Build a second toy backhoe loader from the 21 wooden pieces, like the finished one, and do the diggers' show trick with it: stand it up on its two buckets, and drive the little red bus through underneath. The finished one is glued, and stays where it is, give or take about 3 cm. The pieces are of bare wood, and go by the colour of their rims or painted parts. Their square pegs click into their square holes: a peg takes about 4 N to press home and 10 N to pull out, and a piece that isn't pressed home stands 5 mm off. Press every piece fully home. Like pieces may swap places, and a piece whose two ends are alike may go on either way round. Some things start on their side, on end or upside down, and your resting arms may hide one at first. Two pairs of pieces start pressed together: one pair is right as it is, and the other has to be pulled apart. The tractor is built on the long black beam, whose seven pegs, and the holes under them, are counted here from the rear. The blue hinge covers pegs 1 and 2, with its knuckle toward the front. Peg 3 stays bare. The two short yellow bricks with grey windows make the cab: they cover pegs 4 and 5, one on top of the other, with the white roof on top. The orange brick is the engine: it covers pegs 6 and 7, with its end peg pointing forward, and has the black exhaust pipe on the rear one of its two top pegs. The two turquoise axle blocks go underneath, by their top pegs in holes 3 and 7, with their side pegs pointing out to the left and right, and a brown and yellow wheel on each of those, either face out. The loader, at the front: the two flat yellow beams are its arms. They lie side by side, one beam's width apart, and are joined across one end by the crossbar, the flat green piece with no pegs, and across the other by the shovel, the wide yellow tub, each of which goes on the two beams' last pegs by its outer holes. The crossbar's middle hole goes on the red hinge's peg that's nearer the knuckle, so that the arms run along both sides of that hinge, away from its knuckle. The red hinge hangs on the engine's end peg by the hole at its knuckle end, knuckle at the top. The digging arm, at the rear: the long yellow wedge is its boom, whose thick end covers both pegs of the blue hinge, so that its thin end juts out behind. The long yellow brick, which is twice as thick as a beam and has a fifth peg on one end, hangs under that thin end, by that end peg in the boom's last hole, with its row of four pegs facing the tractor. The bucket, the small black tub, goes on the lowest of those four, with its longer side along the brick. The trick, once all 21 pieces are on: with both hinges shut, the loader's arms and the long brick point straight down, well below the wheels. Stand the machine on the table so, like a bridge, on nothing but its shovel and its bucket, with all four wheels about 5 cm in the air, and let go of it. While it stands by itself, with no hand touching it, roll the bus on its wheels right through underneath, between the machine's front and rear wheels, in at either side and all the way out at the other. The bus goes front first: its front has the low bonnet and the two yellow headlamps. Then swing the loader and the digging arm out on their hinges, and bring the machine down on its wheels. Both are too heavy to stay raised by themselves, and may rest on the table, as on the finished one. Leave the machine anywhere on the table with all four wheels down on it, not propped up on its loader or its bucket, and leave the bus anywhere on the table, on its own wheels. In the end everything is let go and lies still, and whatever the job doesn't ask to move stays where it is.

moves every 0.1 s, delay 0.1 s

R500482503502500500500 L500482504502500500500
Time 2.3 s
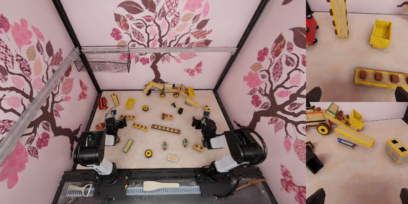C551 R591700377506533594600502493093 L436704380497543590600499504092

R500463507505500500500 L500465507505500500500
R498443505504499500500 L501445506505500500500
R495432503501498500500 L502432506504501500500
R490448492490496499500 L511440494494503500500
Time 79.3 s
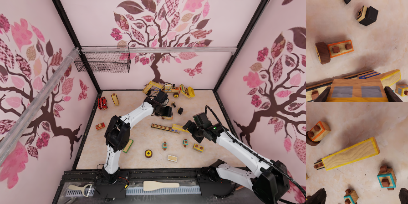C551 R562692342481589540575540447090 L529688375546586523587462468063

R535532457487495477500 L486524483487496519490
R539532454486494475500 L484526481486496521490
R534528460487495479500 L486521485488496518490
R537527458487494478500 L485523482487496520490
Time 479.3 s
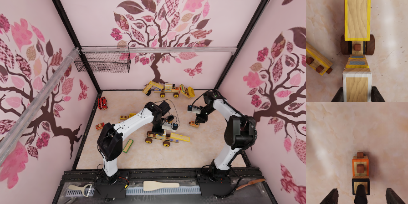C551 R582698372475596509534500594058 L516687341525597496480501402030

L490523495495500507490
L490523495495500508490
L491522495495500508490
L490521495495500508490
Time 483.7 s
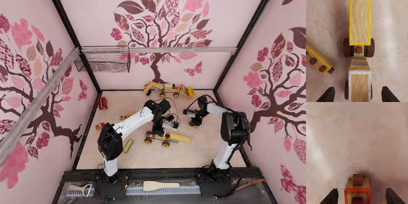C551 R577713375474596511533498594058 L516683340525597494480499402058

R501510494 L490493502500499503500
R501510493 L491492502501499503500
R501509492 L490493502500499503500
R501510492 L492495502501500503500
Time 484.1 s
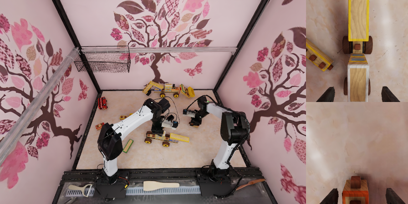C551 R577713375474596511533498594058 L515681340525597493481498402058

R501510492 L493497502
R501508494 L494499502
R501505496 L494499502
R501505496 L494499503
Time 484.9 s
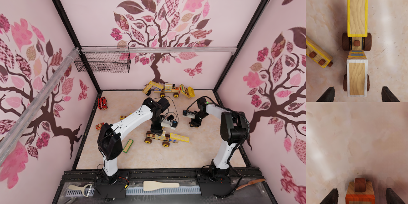C551 R577716373475596509534500594058 L514681340523597494480498402058

R500501500500500500460
R499501498499500500477
R499502497499500500486
R499502497499500500486
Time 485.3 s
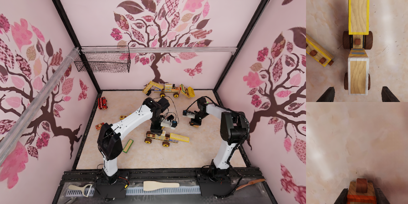C551 R578716374475596510534499594032 L513681341522597494481499402058

R499502497499500500486
R499502497
R499501497
R499501497
R499502497
R499501498
R499501498
R499501498
R499501498
R499501498
R499501498
R499501498
R499501498
R499501498
R499487503502499500490 L492498500501496499500
R499473508504500500490 L484496501502493498500
R499467510505500500490 L481497500502492499500
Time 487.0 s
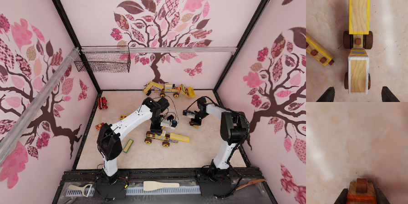C551 R577716374475596510535499594032 L512679341524597496482500402058

R497453515508499500490 L474502501502488499500
R497441521511499500490 L469508502501485500500
R497438523513499500490 L468512502500484501500
R493438526515498499490 L467510504501482501500
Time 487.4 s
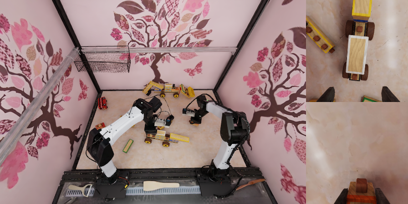C551 R576707376475596512533497594032 L502678341526597501494503400058

R491442527515497498490 L467509504502482501500
R490445528515497498490 L467510503502482501500
R485450533518497498490 L465510504502482501500
R481457537519497499490 L465510505502482501500
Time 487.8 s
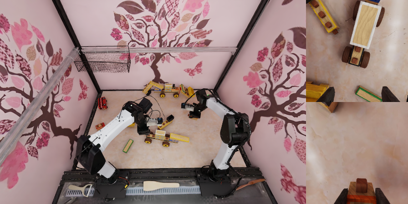C551 R571696382476595520529488595032 L491678341526596509510506401058

R478462538520497499490 L465511505501482501500
R472470540521497500490 L465511504501482501500
R468480540521498500490 L464511504501481501500
R467487538520498501490 L466511503501482501500
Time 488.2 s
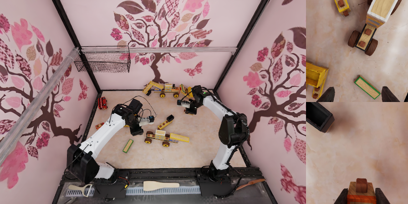C551 R562692388475592529523477594032 L479678342524596516528508404058

R463487536519498502490 L466511504501482502500
R462486534518499503490 L466511504501483502500
R460485532518500504490 L465512504501483502500
R458481529517500505490 L464512503501483501500
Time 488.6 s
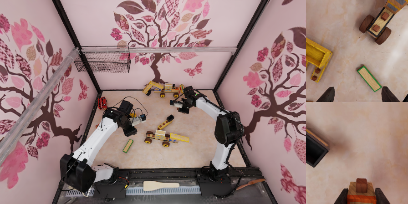C551 R549695392473589536518468593032 L468679343521595522544511411058

R457476528517500507490 L465512503501483501500
R456473527516500507490 L466512503500483501500
R468471527515501507490 L477511503499488501500
R466469523513502507490 L476511503499488501500
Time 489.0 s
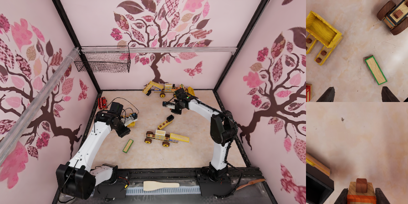C551 R536697393469587539516464592032 L457679343517595528558513420058

R464469519511502508490 L472512503500486501500
R457470516511501508490 L465512503500483502500
R452472509509500508490 L467511503500484502500
R453473505507501508490 L471511503500486501500
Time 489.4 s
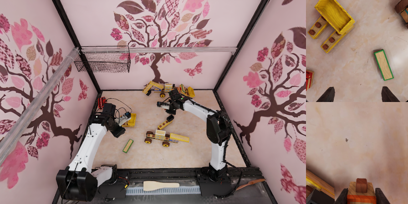C551 R524697391466586539515464592032 L448680344512594531569515429058

R455472504506501508490 L473512503500487501500
R458471500504502508490 L477512502499489501500
R460471495502502507490 L481511503499491501500
R461472492500502506490 L483511503499492501500
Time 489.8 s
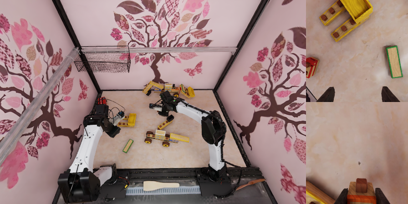C551 R511696386462585536514467593032 L440680344508594534577516438058

R463472488499502505490 L488511502499495501500
R465474485498502504490 L493511502499497501500
R468475482497502504490 L497510501
R471475479496503503490 L498510501
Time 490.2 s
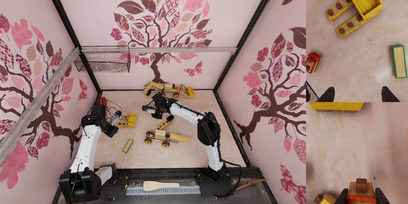C551 R499694377461587529512474596032 L437681344506594534579516441058

R473475476495503502490 L498510501
R475474474495503502490 L498510501
R478475472494503501490 L498508501
R482478469493503500490 L499505502
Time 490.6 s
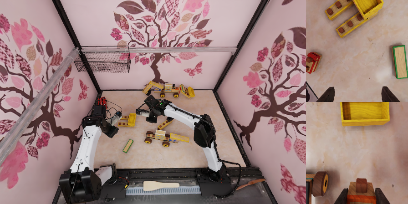C551 R491691366463591521511482598032 L437682344506594534579516442058

R484479468493503500490 L499504502
R488484465492503498490 L500503501
R491486464492503498490 L500502499
R492488465492503498490 L501501499
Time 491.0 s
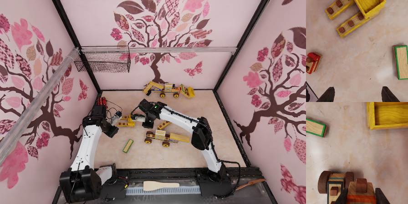C551 R487691352469594512511491599032 L437683345505594534580517442058

R499493471493504499490
R503496479495503500490
R505497487497503501490
R505494496499503504490
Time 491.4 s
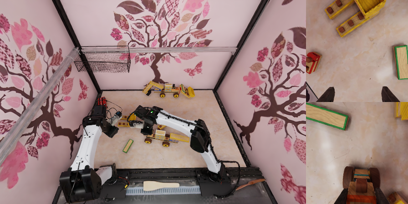C551 R489697342478598503513500599031 L437683345505594534580516442058

R500486503502502507490
R497482506504501510490
R497483507503501509490
R497486507502501507490
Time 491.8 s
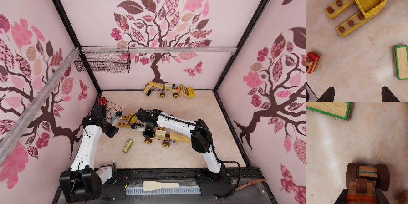C551 R490699341478597503514500599031 L437683345505594534580516442058

R497489507501501505490
R497492506501501504490
R497492506500501504490
R497492506500501504490
R498493507500501504490
R498493507500501504490
R498493508501501504490
R499493508501501504490
R499493509501502504490
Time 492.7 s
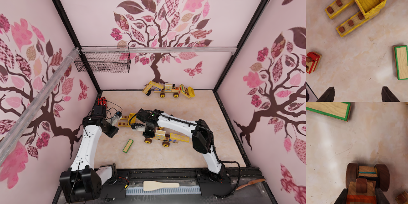C551 R490699341477597504514499599031 L437683345505594534580516442058

R500493509500502503490
R501493508500502503490
R501493508
R501493508
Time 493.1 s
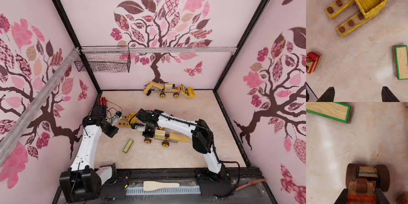C551 R490699341476597504514500599031 L437683345505594534580516442058

R501493508
R501494508
R501494507
R501494506
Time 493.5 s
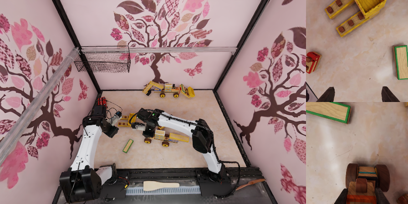C551 R490699341474597502515502599031 L437683345505594534580516442058

R500494506503500501490
R500495505503500501490
R499495503
R497495500
